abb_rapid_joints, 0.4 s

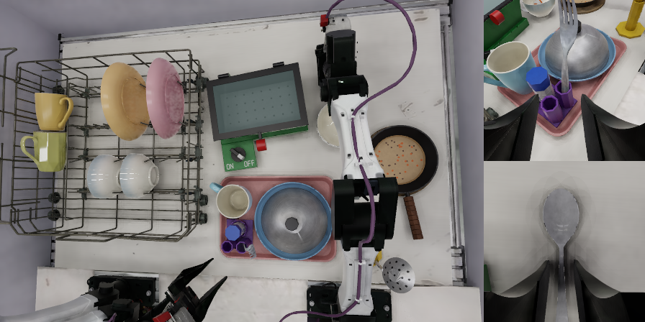R joints 2 142 114 -23 -1 -2, 595 -280 18, 61 5 -79, 7 -100 0, 26. L joints -94 67 12 47 -42 1, 94 -1 151, 62 -78 -11, -79 -61 -11, 45. Camera 288 -206 876, 8 19 -98, 0 -98 -19
T_ROB_R: MoveAbsJ [2.2,142.4,114.0,-23.5,-1.2,-1.8], vmax, fine, tool0;
T_ROB_R: g_MoveTo 26.1;
T_ROB_L: MoveAbsJ [-94.3,66.6,11.6,47.2,-42.4,1.5], vmax, fine, tool0;
T_ROB_L: g_MoveTo 45.5;

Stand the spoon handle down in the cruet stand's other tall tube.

T_ROB_R: MoveAbsJ [2.2,143.7,115.2,-22.4,-1.3,-1.8], vmax, fine, tool0;
T_ROB_R: g_MoveTo 26.4;
T_ROB_L: g_MoveTo 45.8;
